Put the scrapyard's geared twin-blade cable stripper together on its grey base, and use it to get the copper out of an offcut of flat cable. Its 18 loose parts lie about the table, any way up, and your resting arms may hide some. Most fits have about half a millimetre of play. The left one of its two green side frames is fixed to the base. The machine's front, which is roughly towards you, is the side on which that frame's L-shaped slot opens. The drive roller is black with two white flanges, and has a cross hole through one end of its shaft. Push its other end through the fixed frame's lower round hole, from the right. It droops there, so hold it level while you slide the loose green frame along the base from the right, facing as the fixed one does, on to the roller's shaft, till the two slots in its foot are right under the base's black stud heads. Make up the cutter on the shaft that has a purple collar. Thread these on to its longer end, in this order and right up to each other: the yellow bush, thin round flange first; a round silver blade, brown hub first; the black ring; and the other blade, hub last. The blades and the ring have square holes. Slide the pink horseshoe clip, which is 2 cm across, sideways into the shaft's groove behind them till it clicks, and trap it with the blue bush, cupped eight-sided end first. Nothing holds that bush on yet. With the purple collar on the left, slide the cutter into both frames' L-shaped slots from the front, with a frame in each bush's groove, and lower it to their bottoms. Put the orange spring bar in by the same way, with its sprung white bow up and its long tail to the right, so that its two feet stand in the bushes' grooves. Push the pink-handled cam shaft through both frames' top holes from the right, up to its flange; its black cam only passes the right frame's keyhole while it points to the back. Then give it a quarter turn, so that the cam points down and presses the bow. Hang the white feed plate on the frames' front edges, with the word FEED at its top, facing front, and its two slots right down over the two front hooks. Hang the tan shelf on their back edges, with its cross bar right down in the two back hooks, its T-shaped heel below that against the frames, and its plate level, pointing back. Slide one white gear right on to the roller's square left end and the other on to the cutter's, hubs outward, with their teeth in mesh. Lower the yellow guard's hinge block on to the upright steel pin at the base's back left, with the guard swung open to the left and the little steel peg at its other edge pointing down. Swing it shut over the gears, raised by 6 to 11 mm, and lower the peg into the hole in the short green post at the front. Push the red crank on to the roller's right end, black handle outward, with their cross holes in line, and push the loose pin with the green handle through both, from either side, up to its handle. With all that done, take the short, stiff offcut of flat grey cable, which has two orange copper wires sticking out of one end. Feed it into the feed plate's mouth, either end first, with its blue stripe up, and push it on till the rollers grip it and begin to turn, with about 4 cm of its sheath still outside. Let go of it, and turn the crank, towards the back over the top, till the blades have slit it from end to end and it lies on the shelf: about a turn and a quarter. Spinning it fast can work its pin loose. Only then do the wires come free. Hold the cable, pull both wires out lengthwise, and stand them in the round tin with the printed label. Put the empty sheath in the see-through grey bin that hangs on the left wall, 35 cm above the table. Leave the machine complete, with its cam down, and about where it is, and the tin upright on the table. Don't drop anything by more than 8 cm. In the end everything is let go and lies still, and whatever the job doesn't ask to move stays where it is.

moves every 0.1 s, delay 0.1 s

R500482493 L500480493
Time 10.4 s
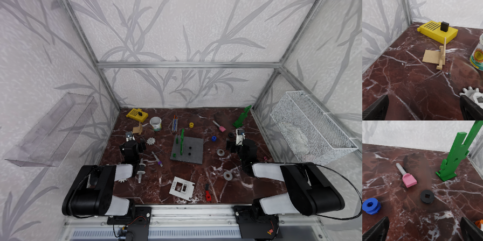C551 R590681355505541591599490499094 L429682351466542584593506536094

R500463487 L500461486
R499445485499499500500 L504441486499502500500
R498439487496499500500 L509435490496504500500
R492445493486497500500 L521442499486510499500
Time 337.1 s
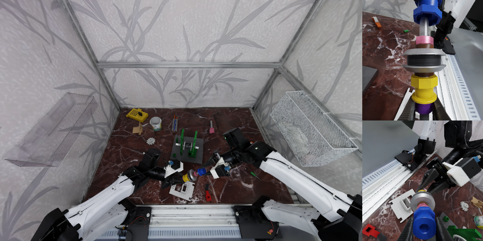C551 R528644292416547474454461580029 L509665289592539490499478402022

R502506499494503494490 L502496500502501498490
R502505498498498496490 L502495501502501498490
R503505498501494497490 L502495501502501498490
R503505497503491498490 L502495501502501497490
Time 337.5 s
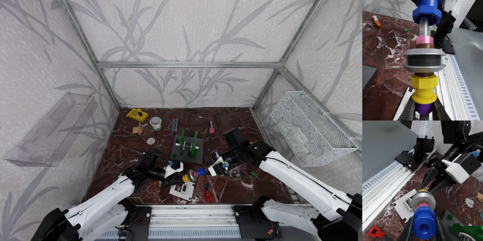C551 R528645292417549472452465581029 L508665288591540490499477403022

R503504497505490500490 L502494501502502497490
R503503497507489502490 L503493501503502497490
R504503497508488503490 L503493501503502497490
R504502497509488504490 L503493501503502496490
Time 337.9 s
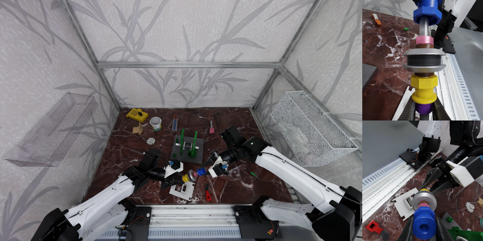C551 R528646292420550468446460574029 L508666288591540490500477403022

R503501498509488504490 L503492501503502496490
R503501498509488504490 L503492501503502496490
R503501498508489505490 L503492501503502496490
R502501498508491506490 L504492500503502496490
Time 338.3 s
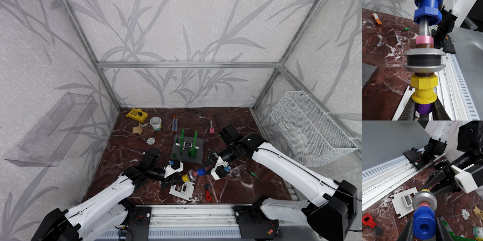C551 R528646292422551464440452563029 L508666289591540490500477403022

R502500498509492507490 L504492500503502496490
R502500499509493506490 L504492500503502496490
R501500499504497505490 L503492500503502496490
R501500499500502504490 L503493500503502496490
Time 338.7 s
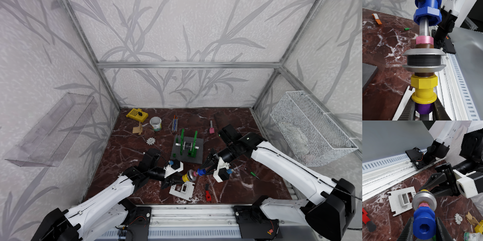C551 R528646292422551464438444555029 L508666289591540491500477403022

R500500499497506503490 L503493500503502496490
R500500500495509502490 L503493500503502496490
R500500500492509499490 L503493500503502497490
R500500499490508497490 L503493500503502497490
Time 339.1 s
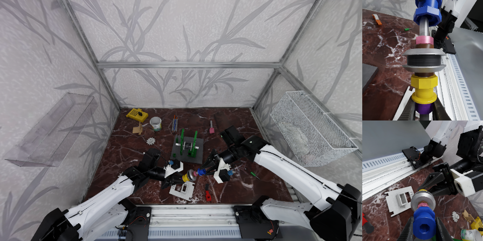C551 R528645292418548469444444561029 L508665289591540491500477403022

R500501499488507496490 L503494500503502497490
R501502498489506495490 L503494500502502497490
R501502498492504496490 L503494500502502497490
R501502498495503497490 L503494499502502497490
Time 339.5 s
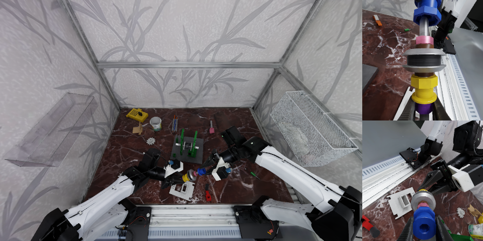C551 R528645293418548469446452569029 L508665289591540491500477403022

R501502497497502498490 L503494499502502497490
R501502497 L503494500503502497490
R501502497 L503494500502502497490
R501503497 L502495499502502497490
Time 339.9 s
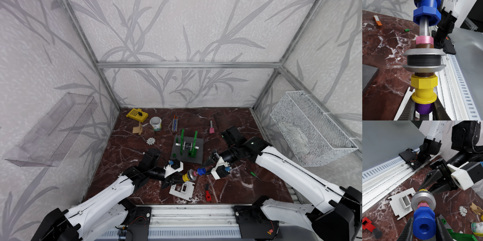C551 R528645293418548470446453570029 L509665289591539491500478403022

R501503497 L502495499502502497490
R501503497 L502495499502502497490
R501503497 L502495499502502497490
R501503497 L502495499502502498490
R501503497 L502495499502502498490
R501503497 L502495499502502498490
R501503497 L502495499502502498490
R501503497 L502495499502502498490
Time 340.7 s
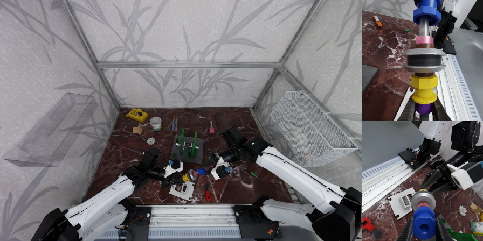C551 R528645293418548470447453570029 L509665289591539491500478402022

R501503498 L502495499502502498490
R501503498 L502495499501502498490
R501504498 L502495499501502498490
R501504498 L502495499501502498490
R501504498 L502495499
R501504499 L502495500
R501504499 L502495499
R501504499 L502495499
R501503499 L502495500
R501503499 L502495500
R501503499 L502495500
R504501500497498500490 L502495500
R507499502496497502490 L502495500
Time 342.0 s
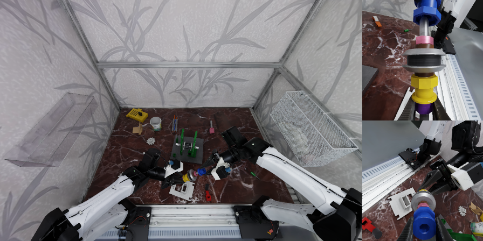C551 R528645292418548469446452569029 L509665289592539490499478402022

R510496504495497503490 L502495500
R511494505495497504490 L501496500
R508497503497498502490 L501497499
R504501501 L498504498
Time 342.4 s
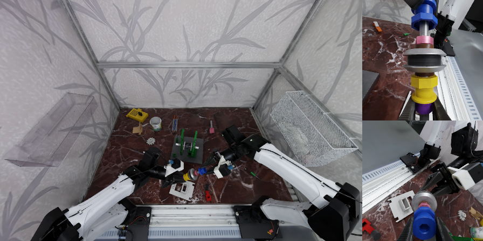C551 R529643293417542464446451568029 L510662290593536490497482402022

R502506500 L497507497497499502490
R501509501498502497490 L496509496496499502490
R502510502498502496490 L495510496496499503490
R503509503498503495490 L495511495495499503490
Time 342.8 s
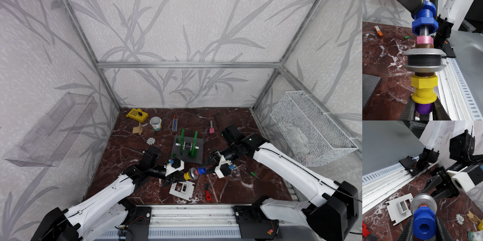C551 R528643292416540464446449568029 L510661290593536490496483402022

R504509503498502495490 L495510496496499503490
R504509503498502495490 L495510496496499503490
R504509503498502495490 L495510496496499503490
R504509503499502495490 L495510496496499503490
R504509503499502495490 L495510496496499503490
R504509503499502495490 L495510496496499503490
R504509503499502495490 L496510495496499503490
R504508503498502496490 L496510495496499503490
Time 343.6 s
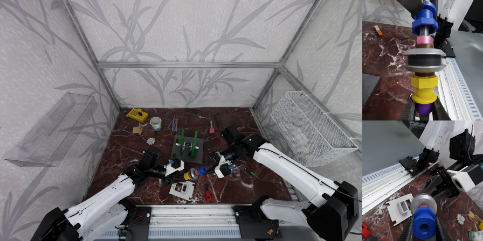C551 R528643292416541463446450568029 L510662290593536490496483402022

R504508503498502496490 L496509495496499503490
R503507503498502496490 L496509496497499503490
R503506503499502496490 L496509496497499502490
R504506503499502496490 L497508497497499502490
